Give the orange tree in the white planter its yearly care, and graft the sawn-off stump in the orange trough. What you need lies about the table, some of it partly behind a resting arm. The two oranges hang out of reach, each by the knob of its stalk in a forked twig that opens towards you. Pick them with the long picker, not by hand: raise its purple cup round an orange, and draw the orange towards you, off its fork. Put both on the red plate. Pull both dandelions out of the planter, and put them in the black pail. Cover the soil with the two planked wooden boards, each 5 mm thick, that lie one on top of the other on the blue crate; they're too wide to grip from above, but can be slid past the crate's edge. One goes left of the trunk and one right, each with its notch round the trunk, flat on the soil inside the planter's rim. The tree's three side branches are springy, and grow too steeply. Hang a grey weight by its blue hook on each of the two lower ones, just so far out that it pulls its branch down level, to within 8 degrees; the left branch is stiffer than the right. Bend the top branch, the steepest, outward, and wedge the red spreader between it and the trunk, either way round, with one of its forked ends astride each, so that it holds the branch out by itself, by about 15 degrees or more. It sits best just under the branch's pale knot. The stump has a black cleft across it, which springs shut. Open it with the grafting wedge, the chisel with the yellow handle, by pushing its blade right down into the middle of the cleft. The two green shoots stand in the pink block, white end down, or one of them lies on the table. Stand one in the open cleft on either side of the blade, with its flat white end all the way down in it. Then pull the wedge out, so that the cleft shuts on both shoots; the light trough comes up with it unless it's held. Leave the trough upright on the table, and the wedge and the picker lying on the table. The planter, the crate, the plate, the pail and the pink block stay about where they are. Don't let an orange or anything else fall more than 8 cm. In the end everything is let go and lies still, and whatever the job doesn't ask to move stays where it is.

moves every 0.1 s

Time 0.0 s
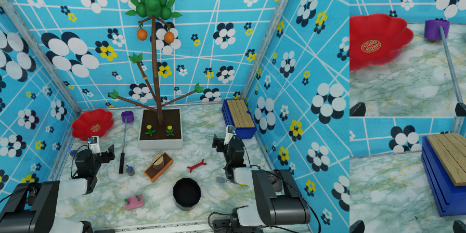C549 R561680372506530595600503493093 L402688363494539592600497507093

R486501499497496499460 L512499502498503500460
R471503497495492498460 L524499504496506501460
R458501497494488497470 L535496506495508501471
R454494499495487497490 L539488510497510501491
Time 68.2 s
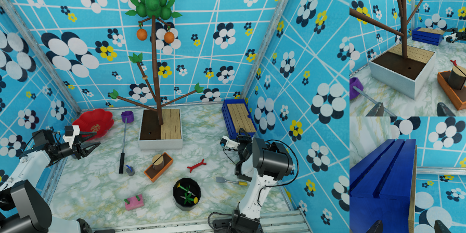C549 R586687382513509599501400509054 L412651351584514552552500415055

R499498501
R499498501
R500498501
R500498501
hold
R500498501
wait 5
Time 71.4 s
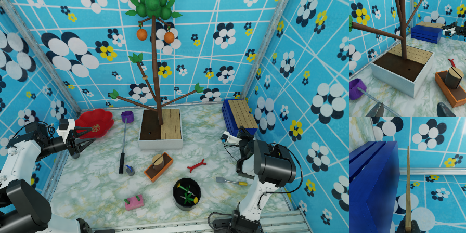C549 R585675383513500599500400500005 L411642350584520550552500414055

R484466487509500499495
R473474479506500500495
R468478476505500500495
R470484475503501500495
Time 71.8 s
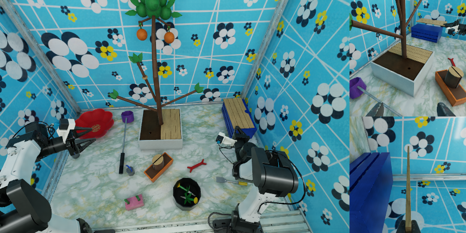C549 R575670378509498600500400498005 L411642350584521550552500414055

R471489476502501500495
R472491475501502500495
R471492475500502500495
R470493475
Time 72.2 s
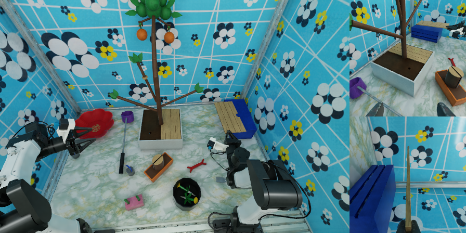C549 R562669370506500600501400500005 L410642350584521550552500414055

R472493476500503500495
R474496476499503500495
R475495475499504500495
R475493475500504500495
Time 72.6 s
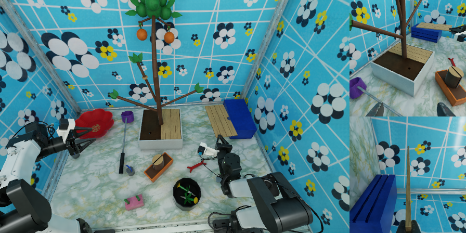C549 R549668363503502600500400502005 L410642350584521550552500414055

R475494476500504500495
R476494477500504501495
R476494477501504501495
R475494477501503501495
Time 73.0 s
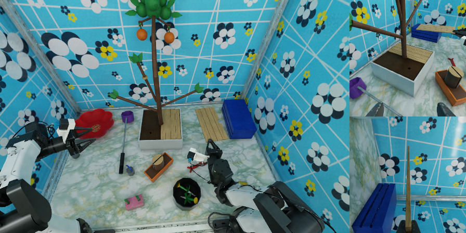C549 R535666356499502600500400502005 L410642350584521550552500414055

R487495484501504502495
R487494485501504502495
R483492485501503503495
R472490481501500503495
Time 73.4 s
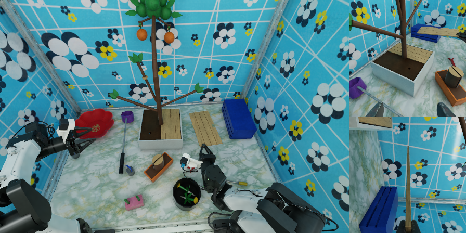C549 R527667350497504600498400504005 L410642350584521550552500414055

R477488486502500504495
R478486488503501505495
R476487487502501505495
R468488484501500504495
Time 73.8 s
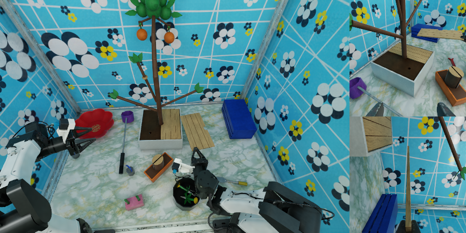C549 R517665344492503600499400503005 L410642350584521550552500414055

R473490487501500504495
R475493488500500503495
R474495487500500503495
R467494484499499503495
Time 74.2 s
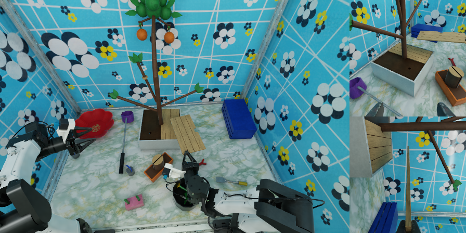C549 R506663339487503599500400503005 L410642350584521550552500414055

R471494486499499503495
R473495487499499502495
R472497486499499502495
R465498483499497501495
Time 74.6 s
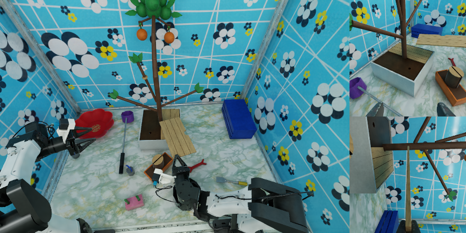C549 R495661333482504598501400504005 L410642350584521551552500414055

R470498486
R470497490499499501495
R467497492499499501495
R460496491499498501495
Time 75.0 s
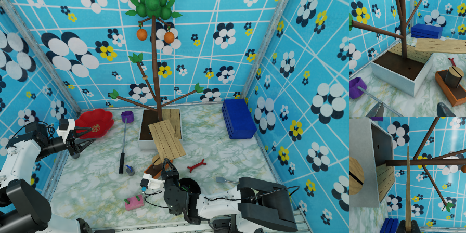C549 R483660329478504597502400505005 L410642350584521551552500414055

R467498492
R467500500500499501495
R466501508
R459501512
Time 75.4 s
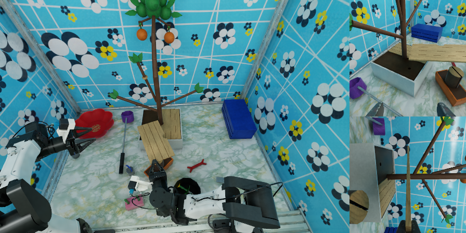C549 R471660329475505597502400505005 L410642350584521551552500414055

R467499510
R469500516
R470502523
R464503529501501498495
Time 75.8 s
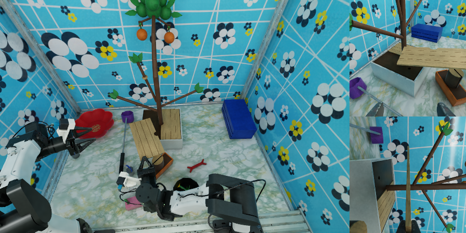C549 R461660333477504597504400505005 L410642350584521551552500414055

R473505523
R473505523501501497495
R471505525501502497495
R465505532501503497495
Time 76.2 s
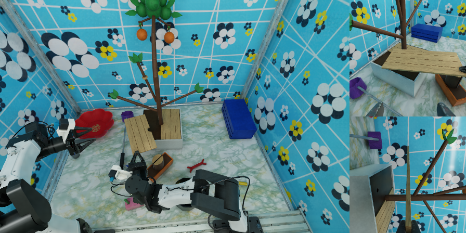C549 R451660340479503598504400504005 L410642350584521551552500414055

R476506525500502497495
R478508525500502495495
R476508528500503495495
R468507534500504496495
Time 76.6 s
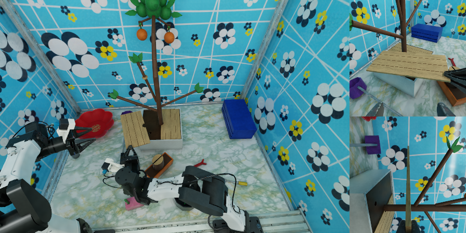C549 R443661348482503598503400504005 L410642350584521551552500414055

R478509528500503495495
R490509533500508494495
R498507539500514493495
R499504536500514495495
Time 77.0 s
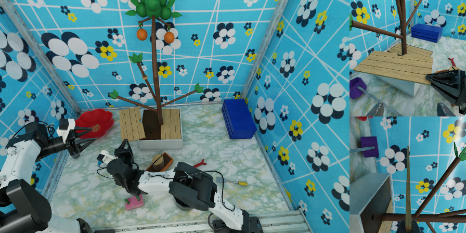C549 R437662357489504599501400504005 L410642350584521551552500414055

R511504539500517496495
R521504539499519496495
R518503532499516497495
R519509529499514499495
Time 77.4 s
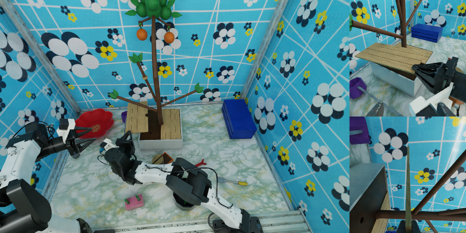C549 R441661367504504600500400504005 L410642350584521551552500414055

R519517525498512501495
R514518518498509501495
R512522513498506501495
R511522509498504500495
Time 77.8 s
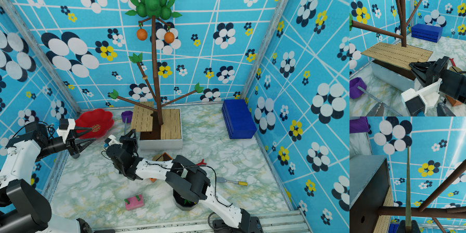C549 R445664371511505599502400505005 L410642350584521551552500414055

R510523507498503500495
R510524506498503499495
R510525506498503497495
R510524506498503497495
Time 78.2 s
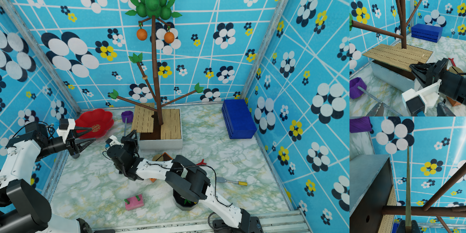C549 R445666371511506599503400506005 L410642350584521551552500414055

R510525506498503497495
R511525506498503497495
R510523506498502497495
R510522506498502497495
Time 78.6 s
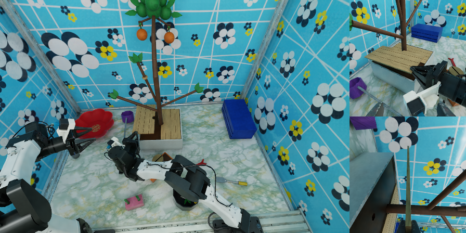C549 R446669371512507599502400507005 L410642350584521551552500414055

R509520506498502497495
R508518506498502498495
R507516506498502498495
R507516506499502497495
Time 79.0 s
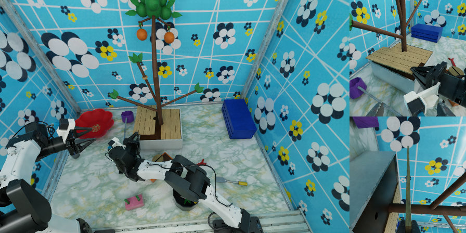C549 R447671371512508599502400507005 L410642350584521551552500414055

R507515506499502497495
R507514506499502497495
R507514506499502497495
R506513505499502498495
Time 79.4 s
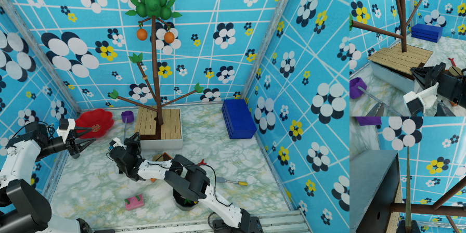C549 R448673372513508599501400508005 L410642350584521551552500414055

R504508503
R501502501
R500498499
R499497499
R500497499
R500497499
R500497499
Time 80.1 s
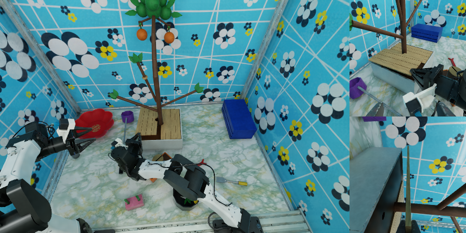C549 R449675373514509599500400509005 L410642350584521551552500414055

R500498499
R500497499
R500498499
R500498500
R500498500
R500498500
R499498500
R500498500
R499498500
R500498500
R500498500
R501499500
R502500500
R504502500500499501495
R506504499
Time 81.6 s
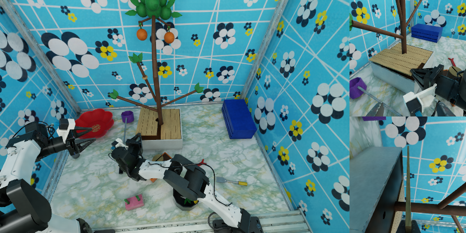C549 R450676373514509599500400509005 L410642350584521551552500414055

R507504499
R507500500
R506497501500499503495
R507496502
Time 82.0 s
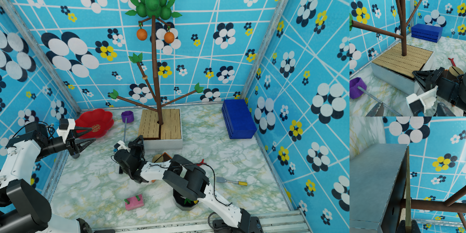C549 R451679372514509599501400509005 L410642350584521551552500414055

R506498502
R505499502
R504500503
R504501503
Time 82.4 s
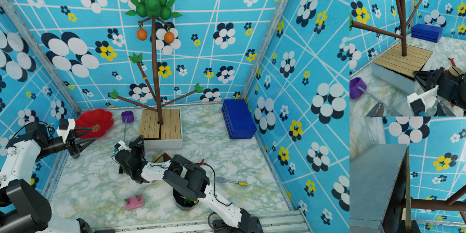C549 R452679372514509599502400508005 L410642350584521551552500414055

R504502503
R504502502
R504502502
R504502503498500497495
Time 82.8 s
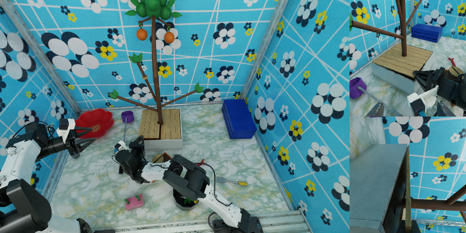C549 R452680372514509599503400508005 L410642350584521551552500414055

R504502502498500497495
R504501503498500497495
R504502503498500497495
R503501502498500497495
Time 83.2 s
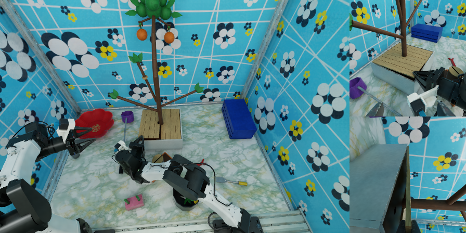C549 R452680372514509599504400508005 L410642350584521551552500414055

R503501502498500497495
R503502502499500496495
R503502502499500497495
R502503501
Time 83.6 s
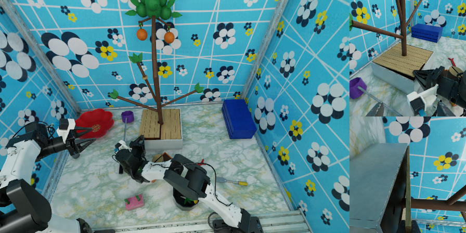C549 R452679372514509599503400509005 L410642350584521551552500414055

R501503500
R501503500
hold
R497498499
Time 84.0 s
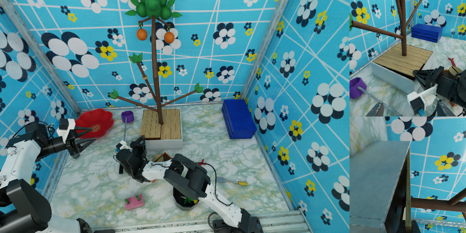C549 R453680373514510598500401510005 L410642350584521551552500414055

R497498499
R497498499
R498498499
R498498499
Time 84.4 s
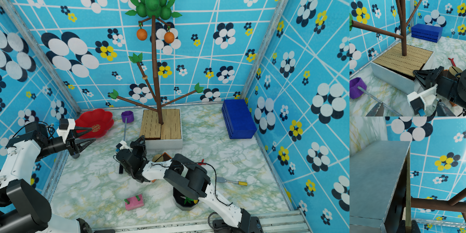C549 R453680373514510598500401510005 L410642350584521551552500414055

R498498499
R498498499
R498498499
R498498499
R498498499
R498498499
R498499500
R499495500500499501529
R499492500500499500529
R504503498492500497522
R510517496483500493500
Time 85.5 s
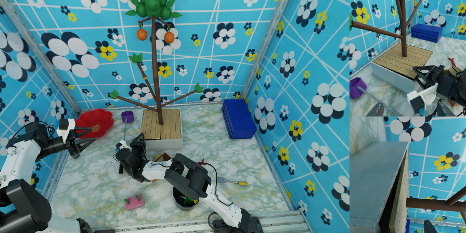C549 R453679373514512598501401512032 L410642350584521551552500414055

R510518496475500491500
R510519497470499491500
R511518498467500491500
R514518497466501492500
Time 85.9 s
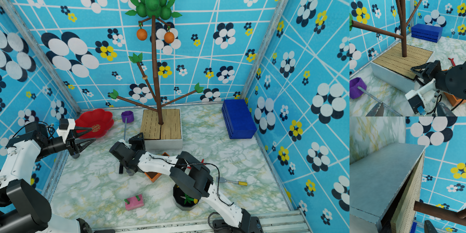C549 R452678373512534593498406534033 L410642350584521551552500414055

R516517497467502493500
R517525497466503492500
R515532495470503491500
R513532493474503492500
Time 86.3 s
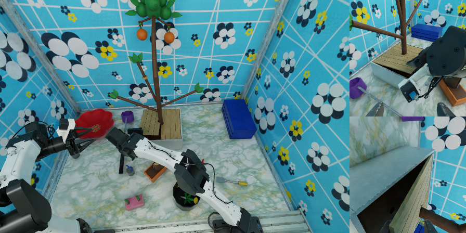C549 R451675376510555583502417555033 L410642350584521551552500414055

R511527486480503494500
R508520482485502496500
R508516478489502496500
R507514477492502495500
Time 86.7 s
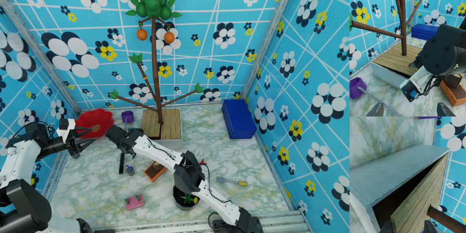C549 R452677373511565576503424565033 L410642350584521551552500414055

R504511479496501497500
R500507479500500499500
R502511485501500499537
R503506493502501501537
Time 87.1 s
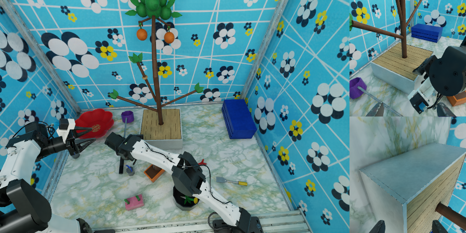C549 R452683367512567573498426567059 L410642350584521551552500414055

R505502501503502503520
R507504503503503503500
R510508503502503500500
R510511502501502499500
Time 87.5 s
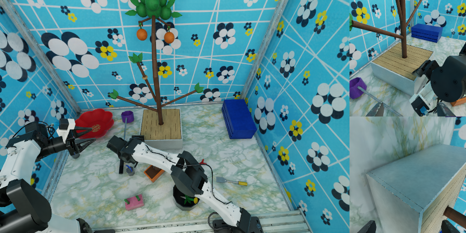C549 R452688367512566574499426567069 L410642350584521551552500414055

R510515500499502498500
R511516498497501497500
R509510499497501498500
R510512498496501497500
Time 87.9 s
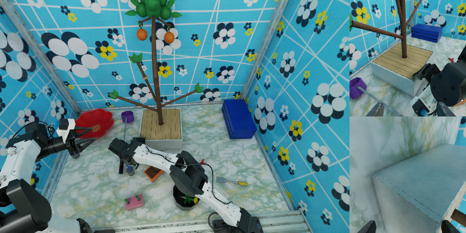C549 R453691366512567574499426567069 L410642350584521551552500414055

R511516497495501496500
R511516497495501495500
R511515500496501496500
R511515502496501496500
R511515505497502496500
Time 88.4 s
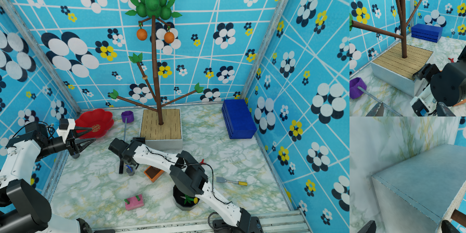C549 R453692367512566574499426567069 L410642350584521551552500414055

R512514507497502496500
R512514507497502496500
R512514508497502495500
R511514507498502495500
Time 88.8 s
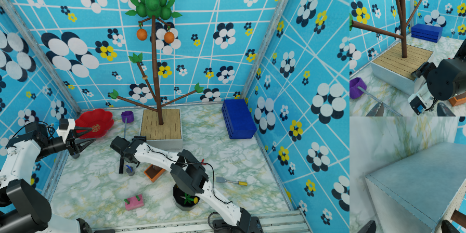C549 R454692369512566574501426567069 L410642350584521551552500414055

R510514505498501495500
R508514504498501495500
R507514502498501495500
R508515501498501495500
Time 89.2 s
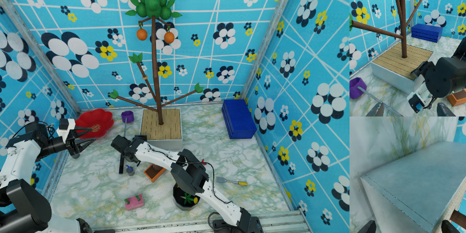C549 R454691370512566574501425567069 L410642350584521551552500414055

R507515501498501495500
R507515501498501495500
R507514501498501495500
R507514500497501496500
R507513499497501496500
R507513498497500496500
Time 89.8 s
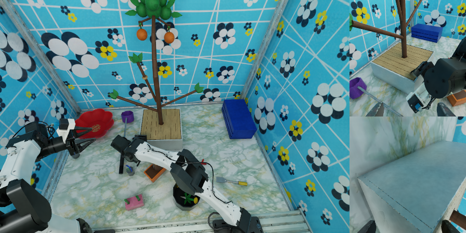C549 R454692371513565575501425566069 L410642350584521551552500414055

R507513498497500496500
R504502494498500497500 L490503507501493501500
R502492489499499497500 L479506515502486501500
R500477487499499498500 L474512513502482502500
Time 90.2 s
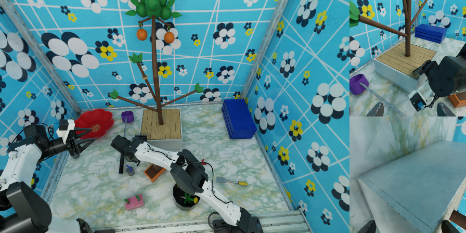C549 R455692370514566574500425566069 L408644351581520555557498418055

R498463486499500500500 L472513511502480504500
R495450485 L471514510501479506500
R486452480499500513500 L468521509500475506500
R481461472496500521500 L464527507499472506500
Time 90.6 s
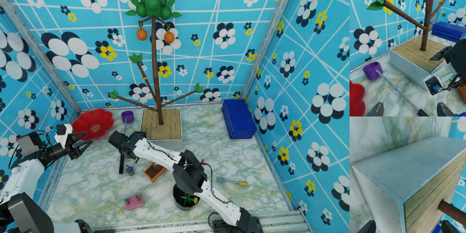C549 R455685369515568572501427569069 L402651352569522569571496430055

R478473465494499527460 L461530507499469506500
R474465465495499533460 L458528508499467506500
R471455467497500539474 L456525508500466507500
R471460462494498541495 L454523508501465507500
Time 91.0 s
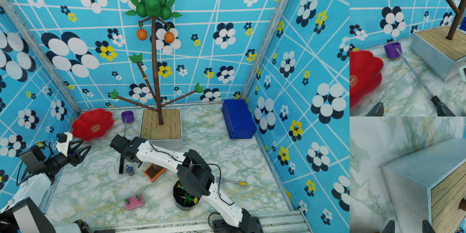C549 R454687360503576565514435575028 L393664352549528583587492452055

R471465461495499542500 L452521507502465508500
R472464462495500543500 L452520506503465508500
R469460465496501543500 L451519506503464508500
R466456466497501542500 L451520505503464507500
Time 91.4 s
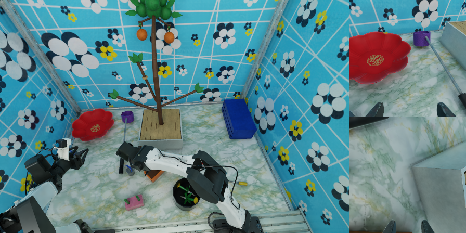C549 R454690349485581557530448580027 L383674352523533592597493478055

R464455468497500541500 L450522504503463506500
R465456467497500540500 L450521503503463506500
R465454468497499542500 L451519502503464507500
R464450469497498543500 L451516501504464508500
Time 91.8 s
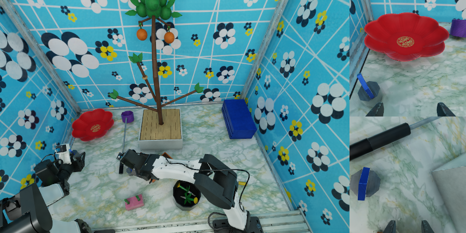C549 R451691339468579552542462583027 L373687352495539592599494508055

R466447474496498544500 L456516499503467507500
R467444480497498543500 L462515498503470506500
R470444486498499539500 L469508498503475506500
R475447488498499537500 L475504498503480506500
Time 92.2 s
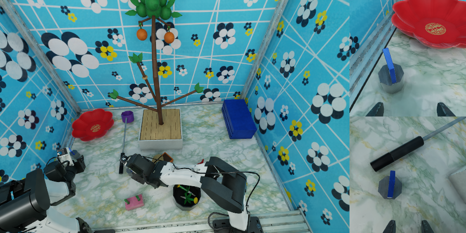C549 R448691334450573548549478584027 L365698352475544586595495530055

R479449491499499534500 L479501498503483506500
R483451491499499532500 L482502498503486506500
R481448494501499529500 L485498499503489506500
R483449496502499526500 L487495500504491506500
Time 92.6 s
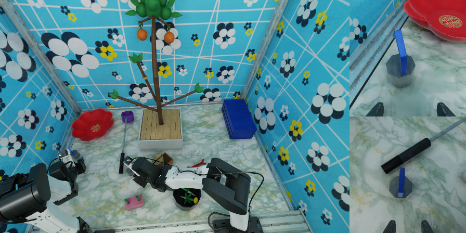C549 R448692331441568544552489585027 L363703352468547582593496538055

R485450497502500524500 L488491501505492506500
R488453497502500523500 L490492502504493505500
R488454497502500521500 L490491501504493505500
R488455498503499520500 L491489502504494505500
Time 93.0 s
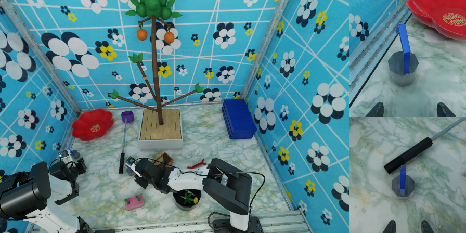C549 R449694330438565543553494585027 L363704352467547581592497540055

R488455498503499519500 L491488502505494506500
R488454498504499518500 L491488502505494506500
R487453499504499517500 L491488502505495506500
R486451500505499517500 L491487502505495506500
